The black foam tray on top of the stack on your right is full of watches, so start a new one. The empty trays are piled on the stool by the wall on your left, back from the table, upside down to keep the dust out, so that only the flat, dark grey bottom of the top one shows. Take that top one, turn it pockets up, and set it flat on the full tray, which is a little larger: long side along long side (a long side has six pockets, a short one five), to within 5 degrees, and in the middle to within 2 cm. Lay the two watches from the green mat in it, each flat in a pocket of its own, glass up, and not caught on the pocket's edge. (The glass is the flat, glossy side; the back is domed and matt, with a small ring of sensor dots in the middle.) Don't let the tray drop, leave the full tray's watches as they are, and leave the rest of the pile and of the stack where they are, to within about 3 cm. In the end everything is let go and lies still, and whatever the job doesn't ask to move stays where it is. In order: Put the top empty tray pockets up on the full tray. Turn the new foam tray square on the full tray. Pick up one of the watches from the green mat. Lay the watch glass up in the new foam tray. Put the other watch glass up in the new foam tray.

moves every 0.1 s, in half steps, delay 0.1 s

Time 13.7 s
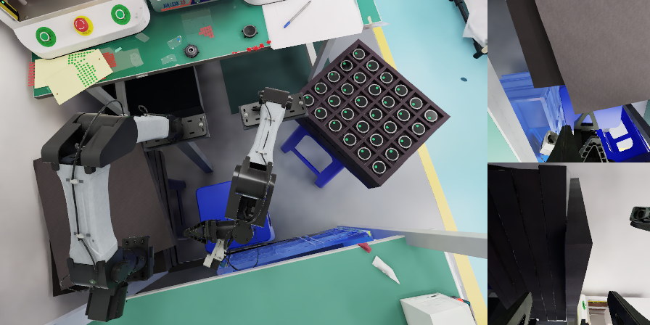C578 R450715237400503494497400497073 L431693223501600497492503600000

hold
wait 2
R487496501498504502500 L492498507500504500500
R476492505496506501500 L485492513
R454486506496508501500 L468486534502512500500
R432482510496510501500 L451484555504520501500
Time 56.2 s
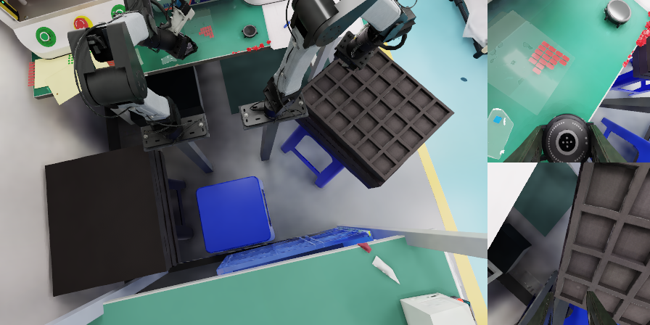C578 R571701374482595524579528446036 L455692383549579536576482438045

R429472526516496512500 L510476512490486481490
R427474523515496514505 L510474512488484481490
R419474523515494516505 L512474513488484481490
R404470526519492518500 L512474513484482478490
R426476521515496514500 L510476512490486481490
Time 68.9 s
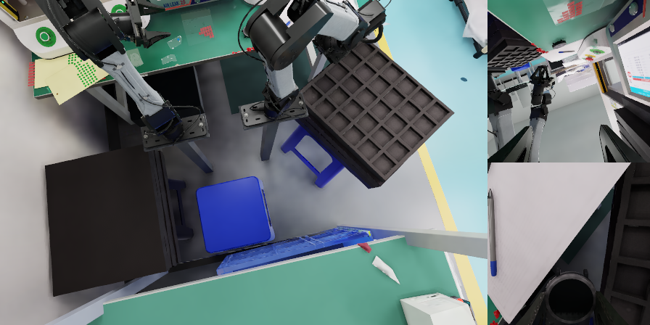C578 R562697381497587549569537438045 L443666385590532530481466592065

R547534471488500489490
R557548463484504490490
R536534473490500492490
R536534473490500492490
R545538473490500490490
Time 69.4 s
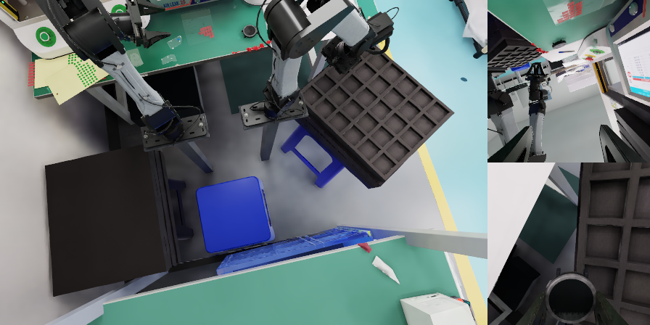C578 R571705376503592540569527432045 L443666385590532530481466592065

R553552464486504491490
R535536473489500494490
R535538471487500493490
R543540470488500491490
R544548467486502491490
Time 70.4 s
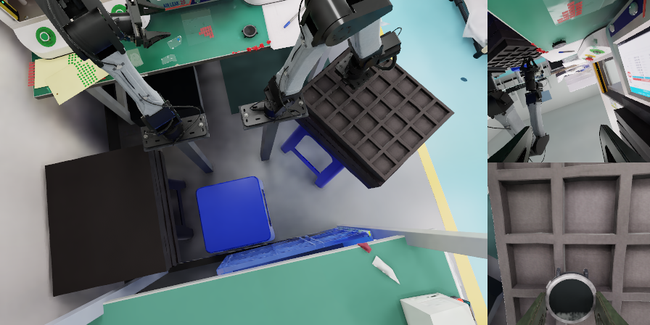C578 R588721366517596522566505425045 L443666385590532530481466592065

R509520488497498495490
R506514493499496496490
R505508497501496496490
R506502499503496495490
R506502501503496495490
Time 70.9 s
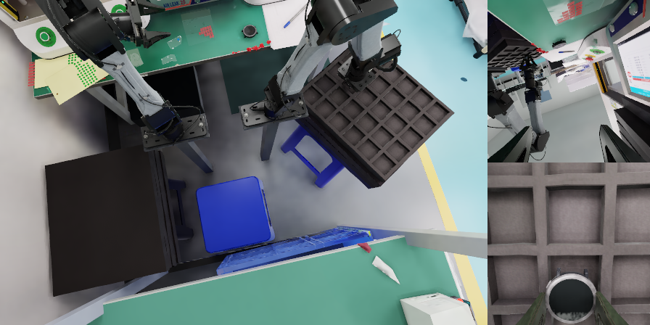C578 R592722365523595521566500425045 L443666385590532530481466592065

R502504500
R496506499
R492506498
R494506499
R494504499
R494504499
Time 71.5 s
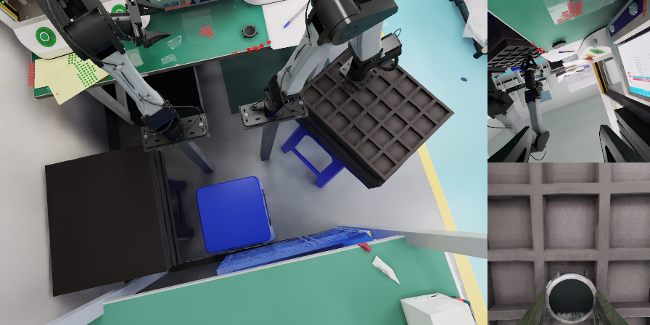C578 R593722365525595521566499425045 L443666385590532530481466592065

R492504498
R492506500
R490506500
R487506501
R490504500
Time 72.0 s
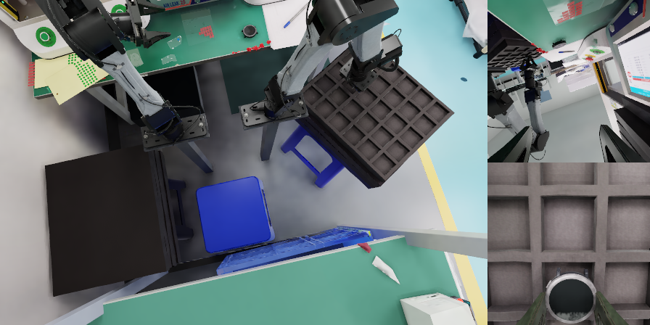C578 R594722365525594521567499426045 L443666385590532530481466592065

R490504500
R492504500
R494502499
R496502499
hold
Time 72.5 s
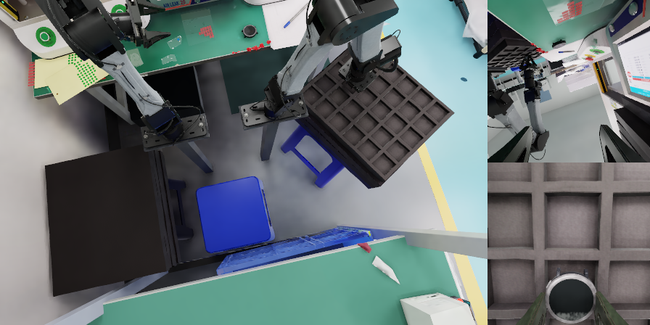C578 R593723365524595522567500426045 L443666385590532530481466592065

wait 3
R502504500
R504506501
R506512501
R508514502
R506510501
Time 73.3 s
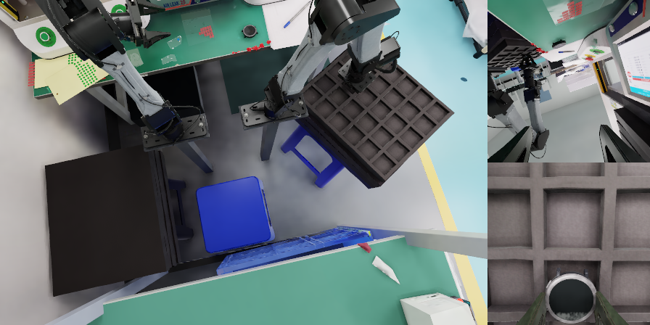C578 R592725365523595522567500426045 L443666385590532530481466592065

R508506502
R508502502
R506502501
R506500501
R506498501
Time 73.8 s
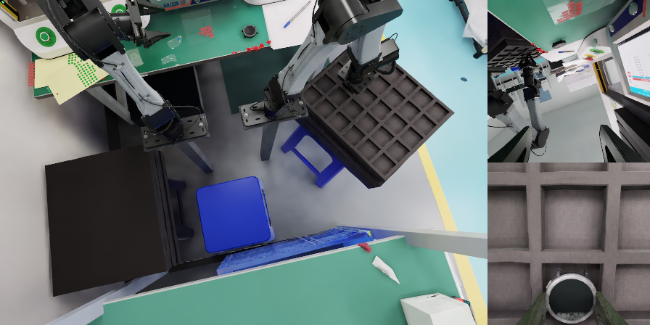C578 R593726365523595522567500426045 L443666385590532530481466592065

R506498501
R506498501
R506498501
R506498501
R506498501
R506498501
R506498501
R506496501
R505496503
R505496503
R505496503
R505496503
R505498503
R504498501
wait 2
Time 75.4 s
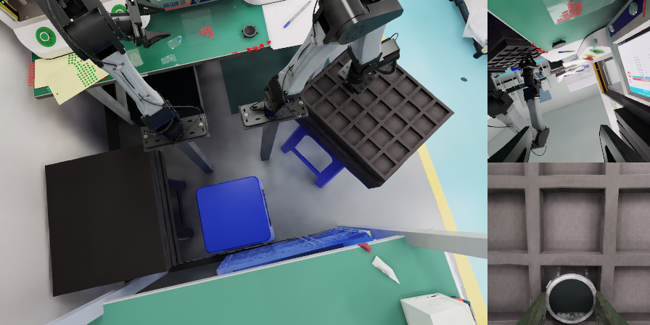C578 R593726365524595522567500426045 L443666385590532530481466592065

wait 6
R502496500500502498514
R505494503501502496512
R520462512504500489508
R531432519508498481500
R508402537508490481500
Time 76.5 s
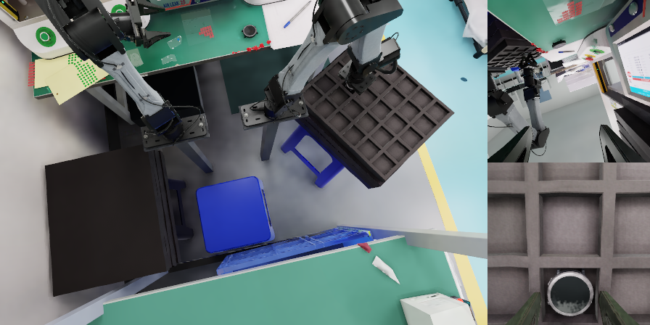C578 R595723366527594523567499426056 L443666385590532530481466592065

R480388553505480485500
R441394563502470492500
R423402565499464494500
R414408559499462494500
R411412554497460493500
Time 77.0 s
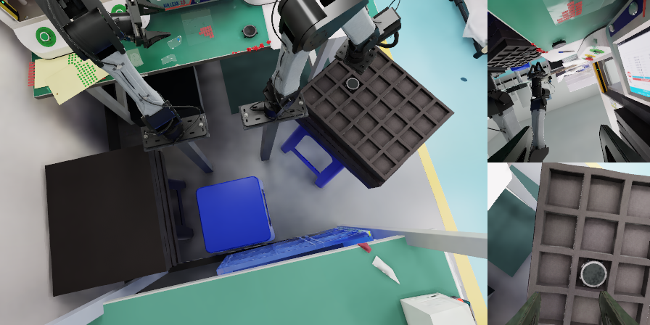C578 R583703377524593529580498440056 L443666385590532530481466592065

R417430543497462493500
R427444535497466493500
R428454530497470495500
R453466520497478495500
R451470520497478495500
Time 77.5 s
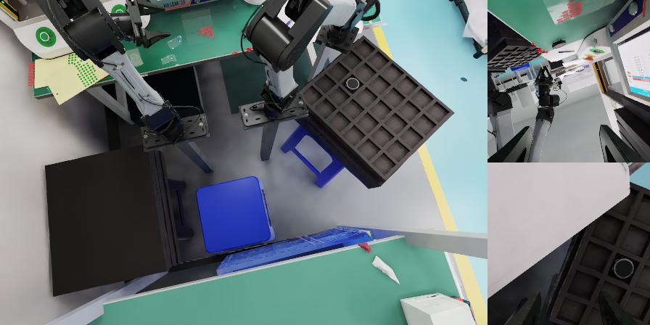C578 R566693384516593532592498460056 L443666385590532530481466592065

R441476518495476497500
R424474522494470499500
R450478516498480498500
R450480516498482498506
R437484517498478500506
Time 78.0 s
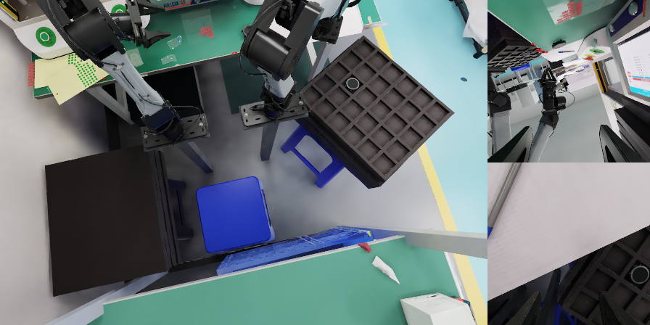C578 R553691388509595530597498476059 L443666385590532530481466592065

R422482522496474499500
R450484516498484498500
R450484516500484498500
R439484516500480498500
R420484520500474500500
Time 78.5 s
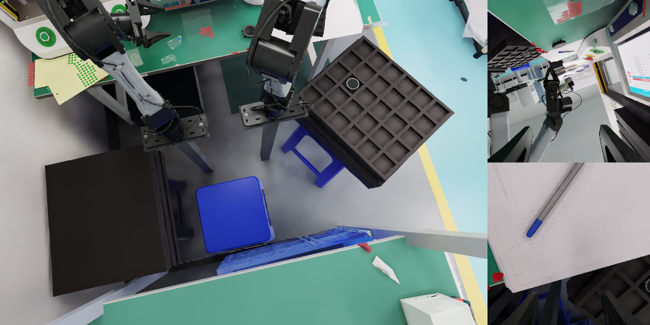C578 R539689392502596528600500495062 L443666385590532530481466592065

R446484513500484498500
R446484513500484498500
R436484513500482498500
R421482516502476498500
R449488509500486498500
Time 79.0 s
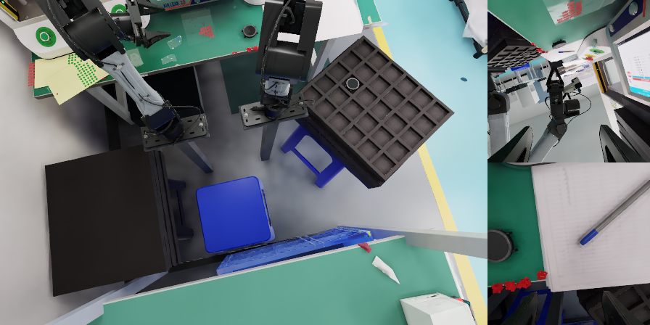C578 R524687396496596529599501513062 L443666385590532530481466592065

R447488507500486498500
R443490506498484498500
R438492505498482498500
R448494503498486498500
R469496500498494498500
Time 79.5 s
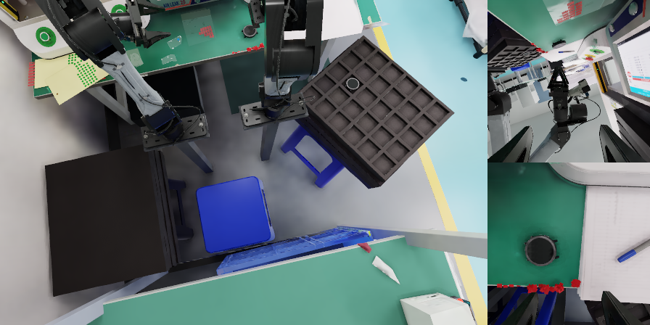C578 R511685398491595529596501527062 L443666385590532530481466592065

R476496499498496498500
R478496499498496498500
R476496499499494496500
R480498500
R482498498499496496500
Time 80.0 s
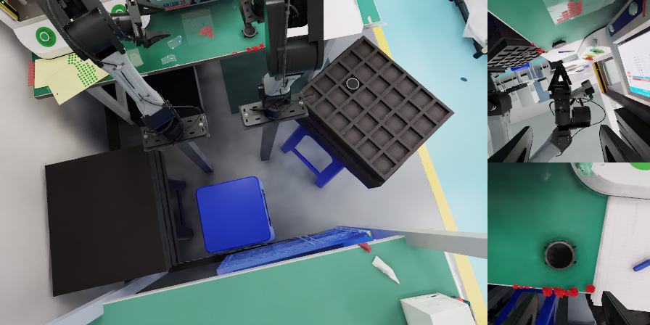C578 R506685398489595529595501531062 L443666385590532530481466592065

R484498499
R486496499498498498500
R488496499
R492498498
R494498499
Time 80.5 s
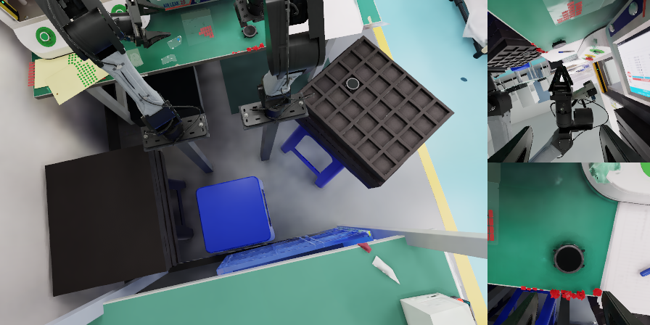C578 R503684399489595528594502533062 L443666385590532530481466592065

hold
hold
hold
hold
hold
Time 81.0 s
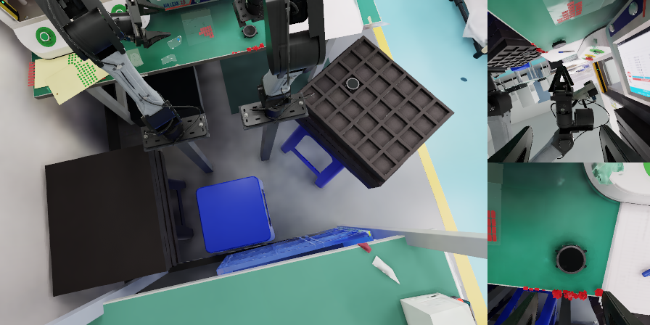C578 R502684399489595528594501533062 L443666385590532530481466592065

hold
hold
hold
hold
R502518490494502499500
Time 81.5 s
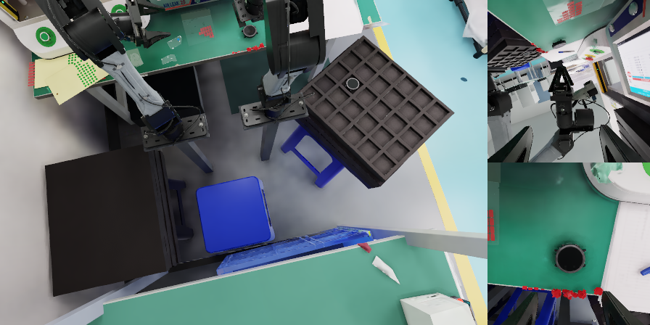C578 R502684399490596528595500532062 L443666385590532530481466592065

R504536480488502497500
R507564479484500497500
R507586477484498497500
R503584488490496498500
R500566502498494500500
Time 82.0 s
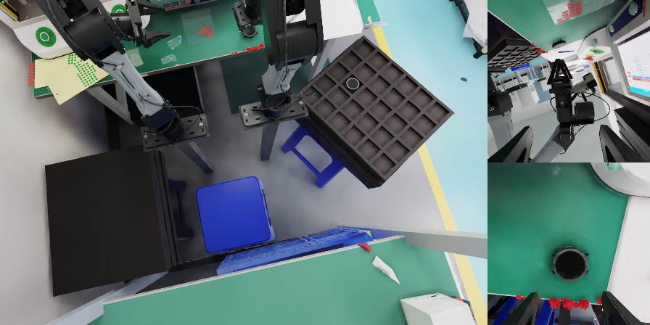C578 R502693399491597524595501532062 L443666385590532530481466592065

R499550506
R501548494498494500500
R501546486496496499500
R501542486
R501532488498496500500
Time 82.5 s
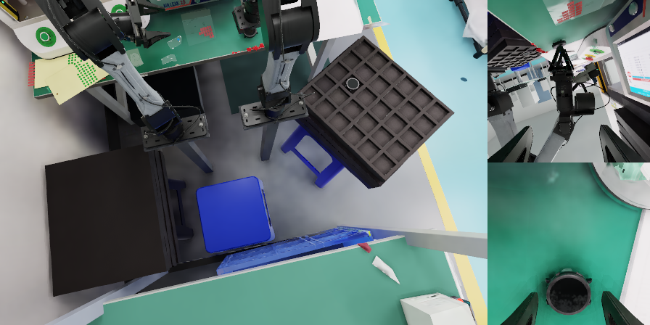C578 R501698404490595528594500533062 L443666385590532530481466592065

R503526488
R503520484
R502520480
R502520482
R504518482
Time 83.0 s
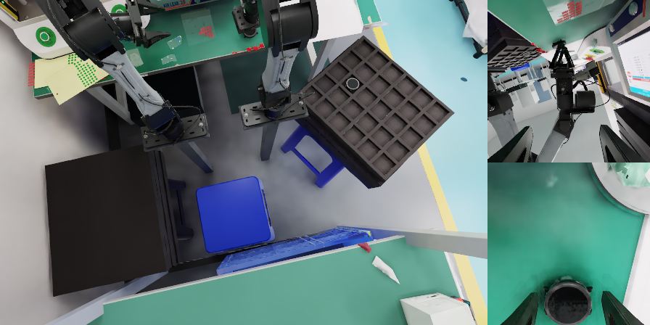C578 R501699405490595529594500533062 L443666385590532530481466592065

R504518482
R502518482
R502516482496498499473
R503512488498498500473
R498486508506500501487
R495466522513500505490
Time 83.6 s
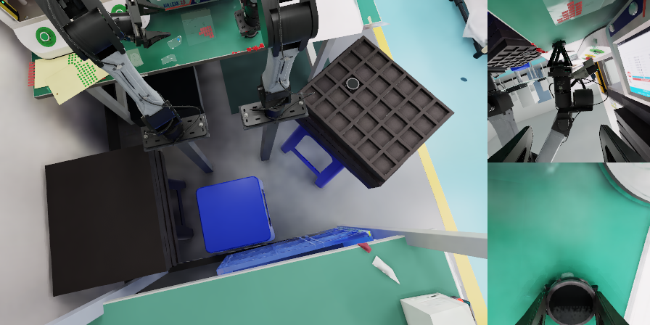C578 R501701403490596528594500534046 L443666385590532530481466592065

R496438526515500505490
R498410530520502504490
R522414521514510503490
R548428513508520502490
R557452502502522502490
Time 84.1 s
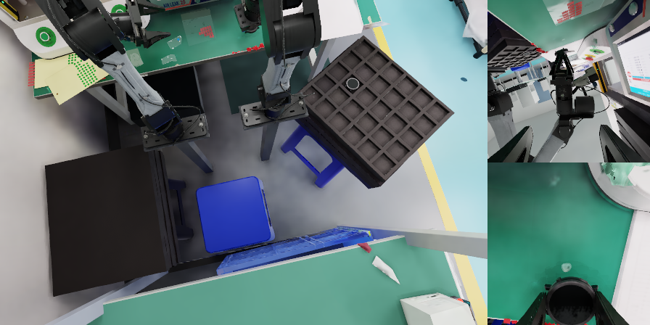C578 R504694402491596528595500531046 L443666385590532530481466592065

R565464502503524503490
R571466505506524501490
R580470499506526501490
R555474500506518501490
R556476496505518503490
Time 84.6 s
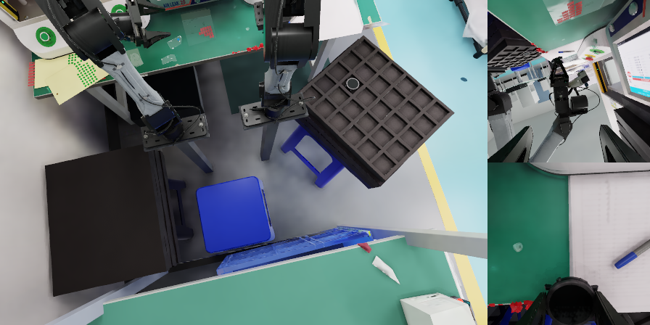C578 R519692400497597526599499513046 L443666385590532530481466592065

R564480489503520503490
R579482484503524503490
R555484489505516503490
R554484485505516503490
R560486478505518503490
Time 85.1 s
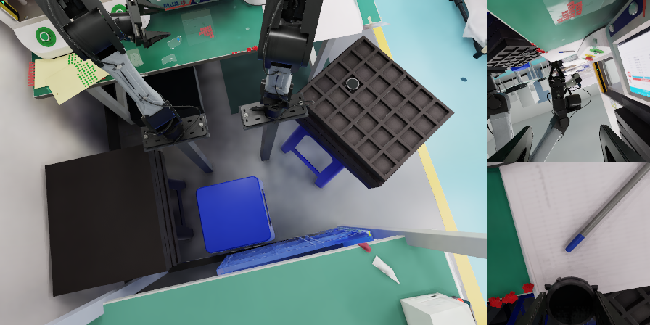C578 R533692397501597525600500498046 L443666385590532530481466592065

R574486471503524503490
R550488478504516501490
R548490476503516503490
R558492469503518503490
R572494462502524502490
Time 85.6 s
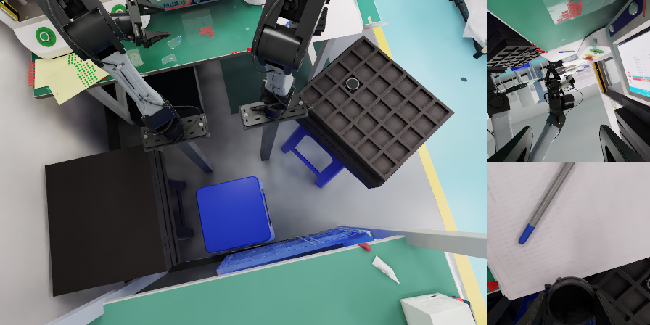C578 R547691391504597524598500482046 L443666385590532530481466592065

R547494473502514502490
R543500472502514502490
R550506466501518504490
R562514458499522506490
R563522456498522508490
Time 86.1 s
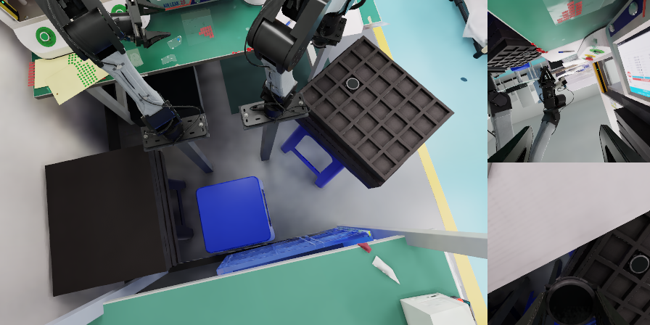C578 R559693383507598521594500467046 L443666385590532530481466592065

R562526460501522506490
R561526462501520504490
R559530462501520504490
R561532462503520505490
R563532463503520503490
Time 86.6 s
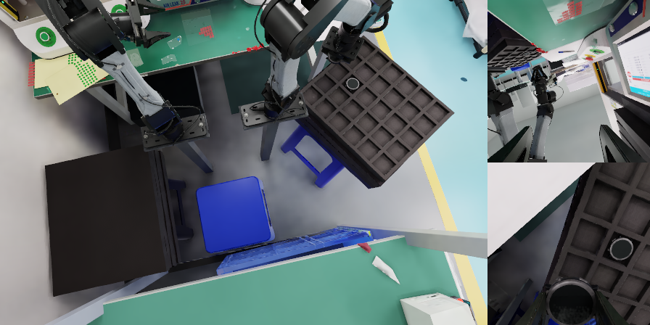C578 R573701373508598517587502451046 L443666385590532530481466592065

R563530463506520501490
R565528463506520499490
R567526463506520499490
R569526464507520497490
R575522465509520496490
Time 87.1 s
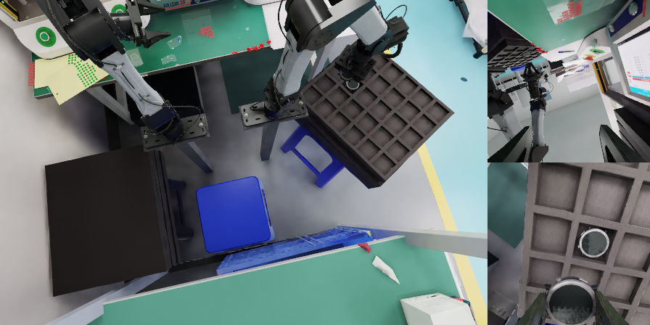C578 R584710363508599515578503438046 L443666385590532530481466592065

R581520464510520494490
R560508480508514493490
R556510479508512493490
R556512477508512491490
R559518472508514493490
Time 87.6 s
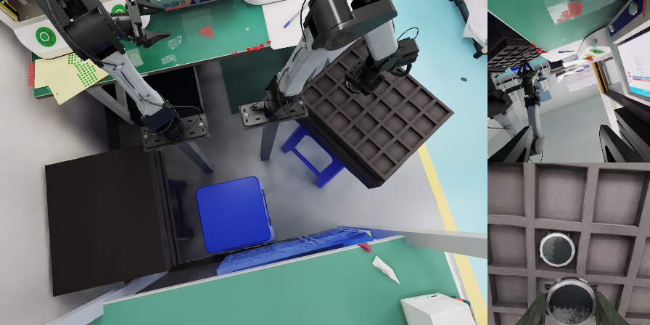C578 R594717355512598516571503430046 L443666385590532530481466592065

R550514478507512495490
R547510490508508493490
R544508497508504491490
R538508502508504491490
R534506503508502491490
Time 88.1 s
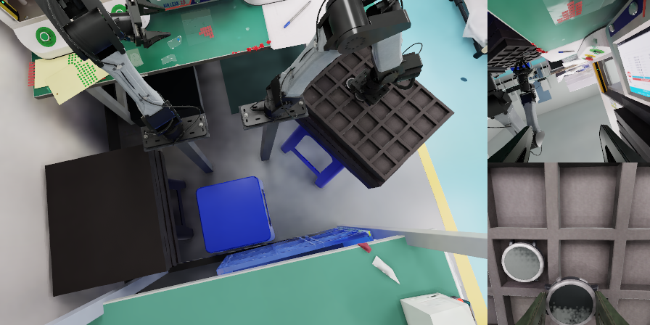C578 R599722352514598516567502426046 L443666385590532530481466592065

R530500502508502493490
R530494502508502493490
R534490503508502490490
R540488506507502487490
R534488505506502489490
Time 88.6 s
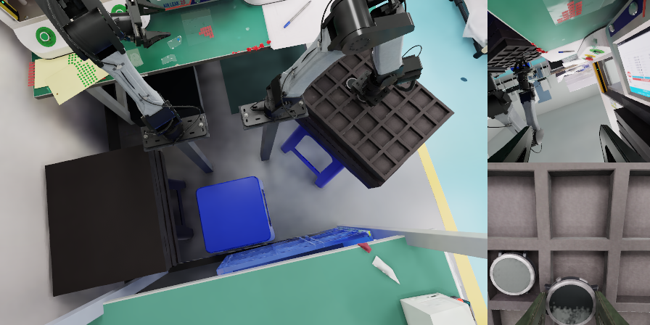C578 R602723352519597518567500426046 L443666385590532530481466592065

R524490503506502493490
R520490502505502495490
R516492501505502497490
R516492501505502497490
R516492501505502497490
R516492501
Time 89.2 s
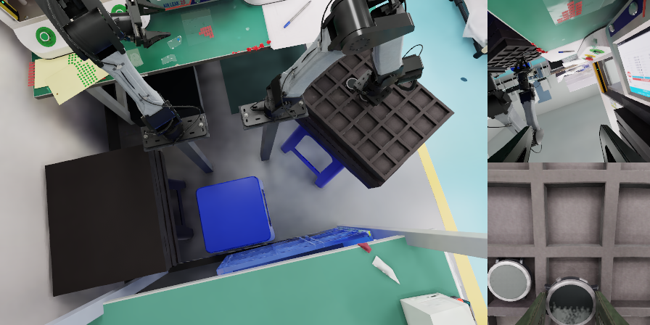C578 R603723352521596518567500426046 L443666385590532530481466592065

R516492503
R512494503
R506498501
hold
hold
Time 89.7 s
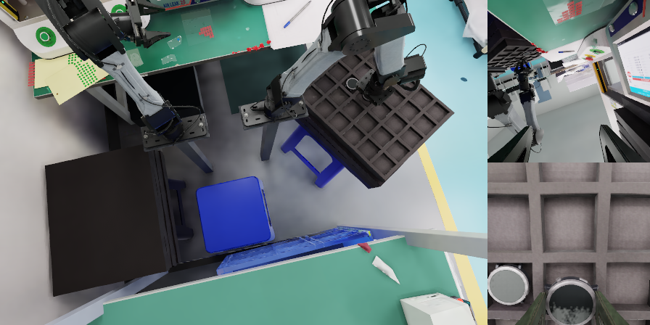C578 R605722353522596520567500426046 L443666385590532530481466592065

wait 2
R500504502
R501508504
R501512504
R501516506
R499512506
R499508506
R499506506
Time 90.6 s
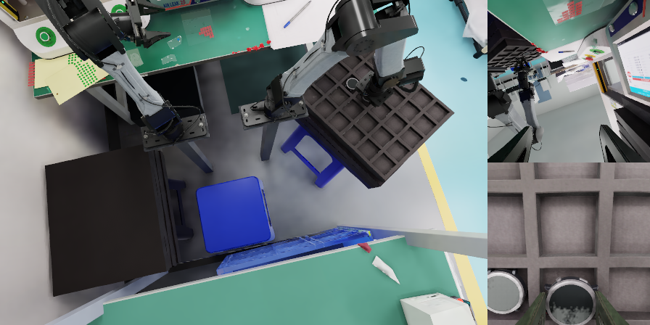C578 R606725353522595520567500425046 L443666385590532530481466592065

R497504505
R497502505
R497502503
R497502503
R497502505
R497502503
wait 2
